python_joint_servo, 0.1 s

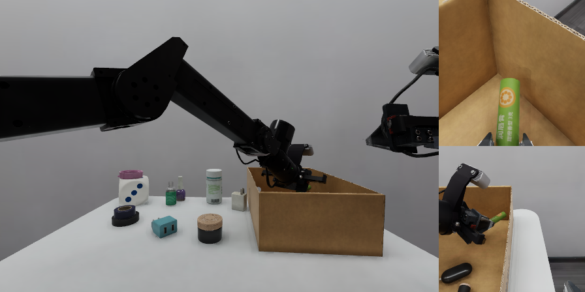R joints 9 3 0 -10 7 4, 242 -290 189, 97 1 -24, 0 -100 -4, 83. L joints -48 166 142 -9 0 1, 482 -241 55, 53 -63 -56, -76 -65 2, 14. Camera -37 -12 194, 100 1 -3, 1 -100 -1
right.servo_j([0.161, 0.053, 0.006, -0.168, 0.127, 0.066])
right.gripper.move(0.083)
left.servo_j([-0.834, 2.894, 2.475, -0.154, 0.006, 0.025])
left.gripper.move(0.014)

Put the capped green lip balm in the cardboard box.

left.servo_j([-0.836, 2.985, 2.582, -0.146, 0.008, 0.036])
left.gripper.move(0.000)
